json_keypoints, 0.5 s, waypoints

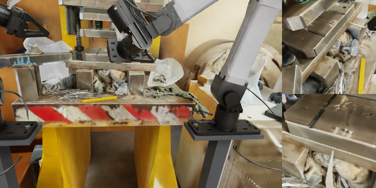R 199 5 162, 85 33 -41, 36 -93 0, 5. L 175 221 232, 55 -75 -38, -83 -53 -16, 29. Camera -417 6 274, 92 -14 -37, -13 -99 6
{"right": {"points": [97.3, -34.5, 210.7, 195.0, 16.9, 161.9, 204.0, -6.1, 161.9]}, "left": {"points": [109.3, 310.9, 277.5, 154.8, 208.5, 228.3, 195.3, 234.2, 236.2]}}

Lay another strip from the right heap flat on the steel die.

{"right": {"points": [103.7, -11.0, 217.4, 212.0, 24.0, 177.9, 216.2, 4.4, 177.3]}, "left": {"points": [109.3, 310.8, 277.6, 154.7, 208.3, 228.2, 195.6, 234.3, 236.3]}}
